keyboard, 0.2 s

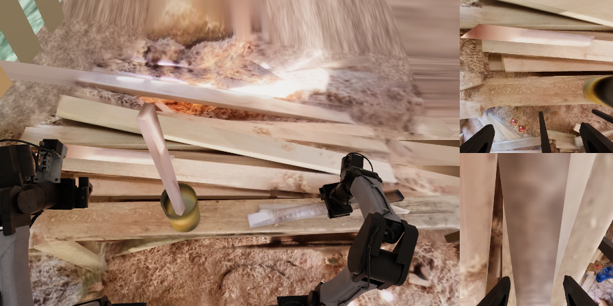R 389 937 315, 0 100 2, 20 2 -98, 58. L -346 665 257, -1 87 49, 100 0 2, 92. Camera 979, 5 88 48, 100 -6 0

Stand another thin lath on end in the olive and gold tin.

R> f5 s1 k1
